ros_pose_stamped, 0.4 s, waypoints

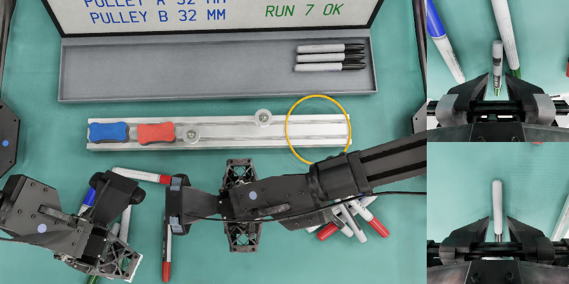R -118 -46 12, 0 -3 -100, 100 3 0, 30. L -209 208 15, -22 11 -97, -38 -93 -2, 27. Camera -130 1 681, 20 0 -98, 0 -100 -1
right_pose: {position: {x: -0.1183, y: -0.0458, z: 0.0125}, orientation: {x: 0.698, y: 0.716, z: -0.008, w: 0.010}}
right_gripper: {position: 0.0297}
left_pose: {position: {x: -0.2091, y: 0.2081, z: 0.0148}, orientation: {x: -0.974, y: 0.189, z: 0.118, w: 0.035}}
left_gripper: {position: 0.0267}

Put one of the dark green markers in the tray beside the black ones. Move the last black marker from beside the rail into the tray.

right_pose: {position: {x: -0.1179, y: -0.0468, z: 0.0094}, orientation: {x: 0.698, y: 0.716, z: -0.008, w: 0.009}}
right_gripper: {position: 0.0000}
left_pose: {position: {x: -0.2098, y: 0.2081, z: 0.0137}, orientation: {x: -0.974, y: 0.189, z: 0.119, w: 0.034}}
left_gripper: {position: 0.0000}
